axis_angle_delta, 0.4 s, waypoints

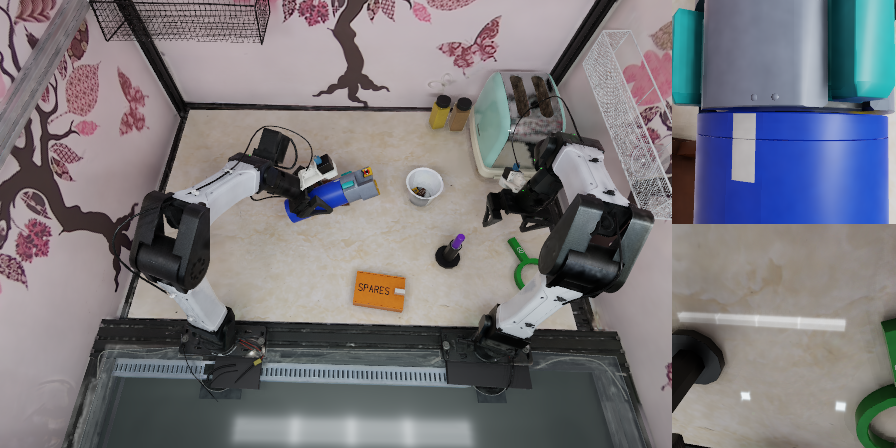R 269 -361 113, -13 18 -98, -3 -98 -18, 94. L 325 75 125, 7 -75 -65, -97 -20 13, 64. Camera -130 20 875, 46 3 -89, 3 -100 -2

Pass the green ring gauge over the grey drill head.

right position: -2.0 -5.2 -1.4; rotation: -0.45 0.17 0.88 18.4; gripper: 9.4
left rotation: -0.31 -0.95 -0.02 0.1; gripper: 2.3
